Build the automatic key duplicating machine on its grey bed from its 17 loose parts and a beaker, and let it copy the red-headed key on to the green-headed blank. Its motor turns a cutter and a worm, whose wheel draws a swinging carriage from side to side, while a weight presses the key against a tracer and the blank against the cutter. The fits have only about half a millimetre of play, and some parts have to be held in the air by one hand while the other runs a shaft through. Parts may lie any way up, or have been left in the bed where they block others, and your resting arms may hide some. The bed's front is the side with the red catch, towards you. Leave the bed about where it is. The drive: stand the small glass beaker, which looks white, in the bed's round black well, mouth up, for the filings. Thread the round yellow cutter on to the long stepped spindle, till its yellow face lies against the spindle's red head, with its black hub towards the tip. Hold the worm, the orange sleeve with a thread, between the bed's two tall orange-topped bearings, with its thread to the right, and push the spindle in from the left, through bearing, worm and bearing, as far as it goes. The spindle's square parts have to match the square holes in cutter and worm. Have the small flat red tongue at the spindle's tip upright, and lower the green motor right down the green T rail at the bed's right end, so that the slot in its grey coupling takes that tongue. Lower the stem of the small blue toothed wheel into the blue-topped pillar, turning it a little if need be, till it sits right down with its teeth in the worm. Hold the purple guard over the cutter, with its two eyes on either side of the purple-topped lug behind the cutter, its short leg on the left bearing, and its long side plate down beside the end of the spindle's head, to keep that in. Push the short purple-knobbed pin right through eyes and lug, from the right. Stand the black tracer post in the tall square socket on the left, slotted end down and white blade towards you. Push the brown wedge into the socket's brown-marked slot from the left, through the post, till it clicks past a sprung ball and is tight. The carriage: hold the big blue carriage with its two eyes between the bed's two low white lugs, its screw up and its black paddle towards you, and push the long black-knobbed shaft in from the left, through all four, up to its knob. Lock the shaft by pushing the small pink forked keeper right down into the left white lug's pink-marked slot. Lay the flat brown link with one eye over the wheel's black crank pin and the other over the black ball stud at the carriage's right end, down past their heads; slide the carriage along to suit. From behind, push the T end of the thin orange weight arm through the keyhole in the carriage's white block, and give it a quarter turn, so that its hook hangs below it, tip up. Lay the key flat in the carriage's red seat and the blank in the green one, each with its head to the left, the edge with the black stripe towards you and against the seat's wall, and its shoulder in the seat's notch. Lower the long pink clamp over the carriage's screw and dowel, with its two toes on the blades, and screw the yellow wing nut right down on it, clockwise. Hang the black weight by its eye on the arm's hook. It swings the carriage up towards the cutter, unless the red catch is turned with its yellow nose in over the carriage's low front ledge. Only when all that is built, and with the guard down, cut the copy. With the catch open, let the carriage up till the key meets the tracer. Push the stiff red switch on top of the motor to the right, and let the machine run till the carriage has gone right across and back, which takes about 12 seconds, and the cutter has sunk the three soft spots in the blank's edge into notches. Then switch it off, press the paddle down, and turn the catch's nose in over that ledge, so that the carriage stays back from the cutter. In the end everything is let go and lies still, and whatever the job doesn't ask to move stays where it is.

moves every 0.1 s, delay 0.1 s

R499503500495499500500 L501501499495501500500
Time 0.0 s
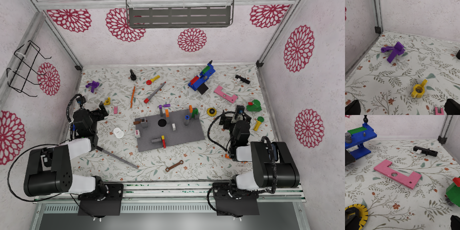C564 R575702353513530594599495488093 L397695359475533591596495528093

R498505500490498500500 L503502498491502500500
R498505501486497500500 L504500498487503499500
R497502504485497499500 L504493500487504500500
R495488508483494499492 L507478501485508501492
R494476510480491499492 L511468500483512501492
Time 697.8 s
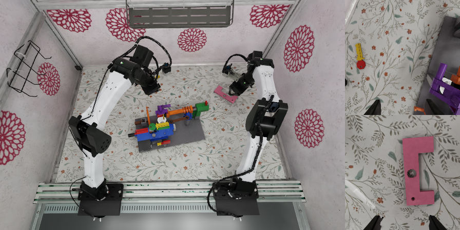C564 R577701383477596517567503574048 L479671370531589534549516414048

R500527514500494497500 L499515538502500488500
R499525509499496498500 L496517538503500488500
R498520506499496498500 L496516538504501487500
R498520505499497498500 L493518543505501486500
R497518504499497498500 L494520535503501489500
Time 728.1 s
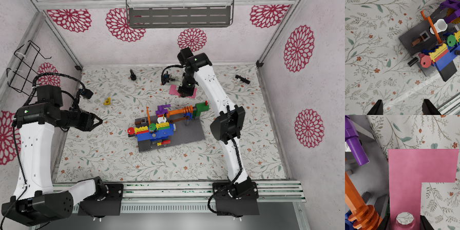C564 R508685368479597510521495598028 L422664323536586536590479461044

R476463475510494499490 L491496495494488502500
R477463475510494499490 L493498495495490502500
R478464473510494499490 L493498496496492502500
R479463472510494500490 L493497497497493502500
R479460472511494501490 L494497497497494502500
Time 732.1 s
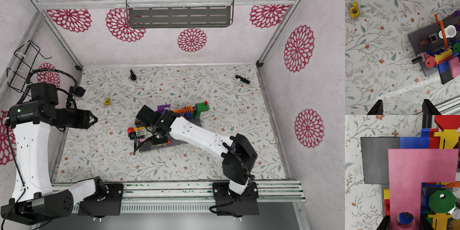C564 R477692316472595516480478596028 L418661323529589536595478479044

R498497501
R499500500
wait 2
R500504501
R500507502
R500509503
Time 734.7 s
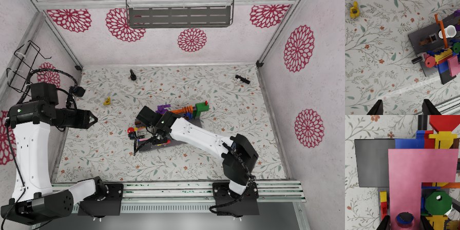C564 R476693317471594518481476595028 L418661323529589536595478479044

hold
R501500502
R501501503
R501501503
R500501502
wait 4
R499500499
R498500498
R498500498
R499500497
R499500498
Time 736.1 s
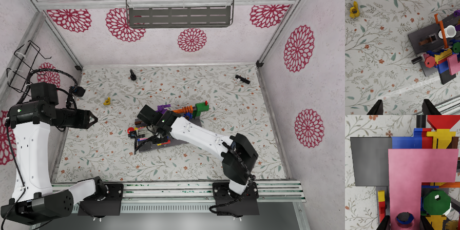C564 R476694318471594518481476595028 L418661323529589536595478479044

R499500498
R499501498
R499501498
R499500498
R500501499
hold
R500501498
R500501498
R500501498
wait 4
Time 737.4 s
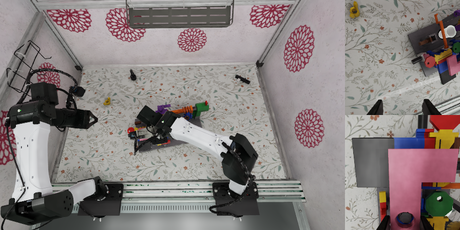C564 R476694318471594517481476595028 L418661323529589536595478479044

R500500500
R499501501
R500502502
R500503503
R501504503
R501505503
R501505502
R500503502
R500502501
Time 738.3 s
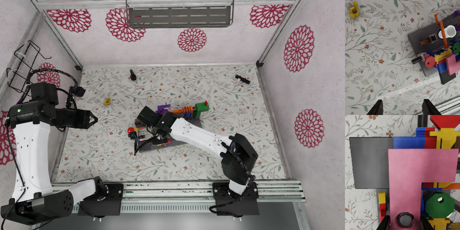C564 R476695318471594518481476595028 L418661323529589536595478479044

R501502502
R501501502
R501502502
R500501501
hold
R500504501
R500507501501499500490
R500506501
R500503501
hold
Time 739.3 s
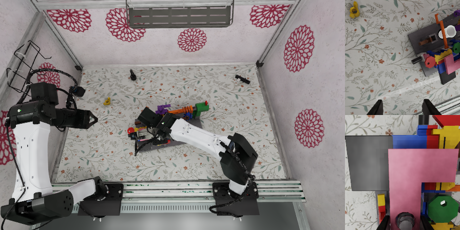C564 R476697318471594519481475595028 L418661323529589536595478479044

hold
hold
R500501500
R499502501
R499503501
R499504501
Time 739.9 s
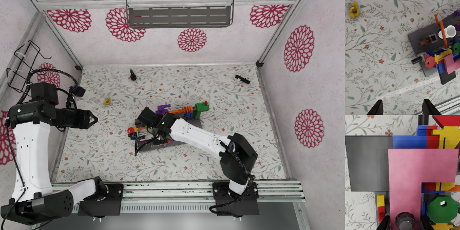C564 R476697318471594519481475595028 L418661323529589536595478479044

R500505501
R500506501
R500504500
R500503500
hold
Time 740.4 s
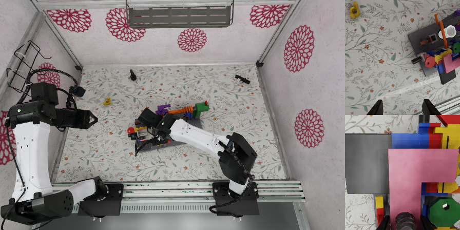C564 R476698319471594519480475595028 L418661323529589536595478479044

hold
hold
hold
R500503500
R499506500
R499505500
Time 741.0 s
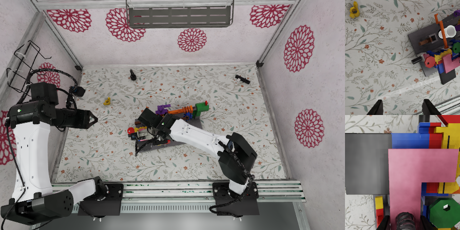C564 R476699319471594519481474595028 L418661323529589536595478479044

R500504500
R500504500
R500504500
R500504500
R500504500
R500504500
R500504500
R500504500
R500504500
R500504500
R500504500
R500504500
R500502500
R500501500
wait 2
R500502500500500500514
R500502500500500500510
R500501500500500500509
R501497500
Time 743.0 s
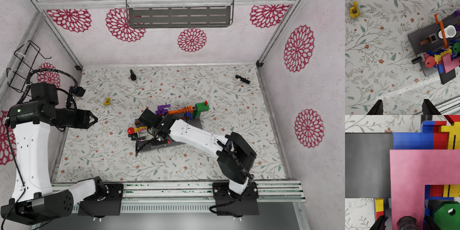C564 R476701319471594518480475595038 L418661323529589536595478479044

R500493500
R500492500
R506485496500500499500
R512477492499500498500
R517464490498501497500
R520452490498503496500
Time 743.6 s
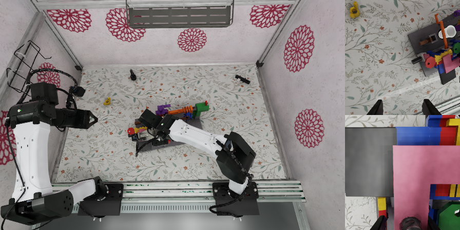C564 R477701318473595517480477595038 L418661323529589536595478479044

R516439507500510500500
R512434525503516503500
R513446539504522504500
R517462543504524502500
R519485532501521499500
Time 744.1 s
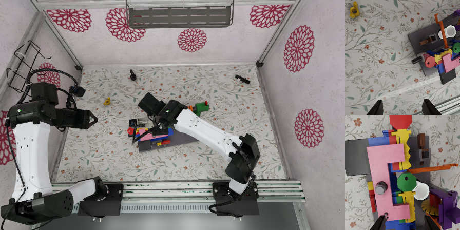C564 R479678326469592524493473596038 L418661323529589536595478479044

R520496532500522498500
R520497535500523499500
R516493533502520500500
R518492537503521502500
R520493537503522502500
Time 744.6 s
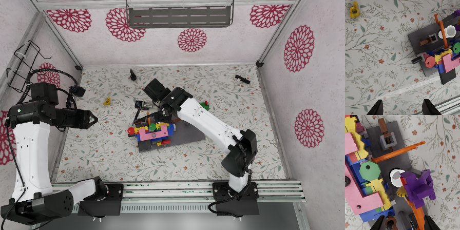C564 R485676338475592531516472595038 L418661323529589536595478479044

R517494532503519502500
R519495536504521502500
R521496537504522502500
R517495534504520503500
R520495538505521503500
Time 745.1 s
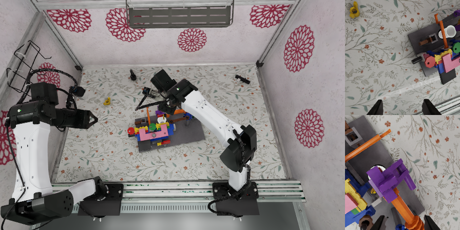C564 R492675349480591537537472588038 L418661323529589536595478479044

R522495539506522504500
R518495535506520504500
R522495538507521504500
R523496540507522504500
R520495536507520504500
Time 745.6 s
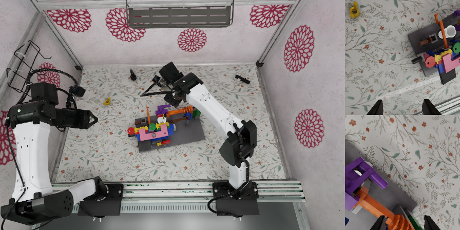C564 R500676360487590542557472577038 L418661323529589536595478479044

R524495538507521504500
R526496538508522504500
R523495535508520504500
R527496537508521504495
R529497538508522504495
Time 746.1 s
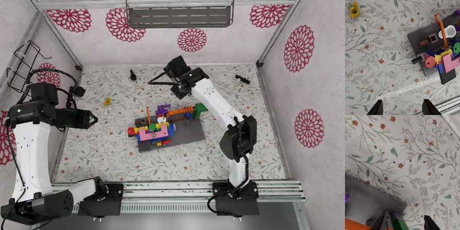C564 R509678371493588548573472562037 L418661323529589536595478479044

R526496535508520504500
R530497535509521504500
R532497535509522504500
R529497533509520504500
R533500534509521503500
